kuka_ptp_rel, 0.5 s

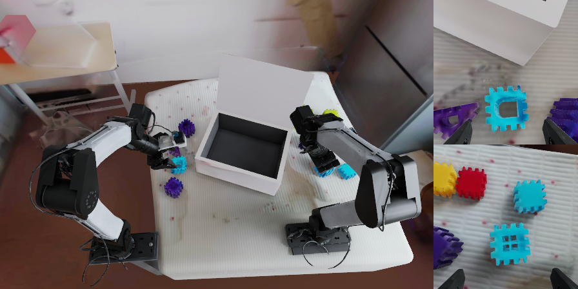R joints 9 78 51 -61 33 87, 227 -366 101, 11 -54 -83, -98 -21 1, 84. L joints -14 92 57 -44 32 70, 274 151 78, 3 -56 -83, -100 -5 0, 69. Camera -172 22 865, 53 -3 -85, -7 -100 -1

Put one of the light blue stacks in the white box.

R: PTP_REL {A1 0.00, A2 0.00, A3 -0.09, A4 0.00, A5 -0.16, A6 0.00}
R: GRIP(83.1)
L: PTP_REL {A1 -0.73, A2 3.54, A3 -4.55, A4 5.69, A5 -0.11, A6 0.22}
L: GRIP(60.8)
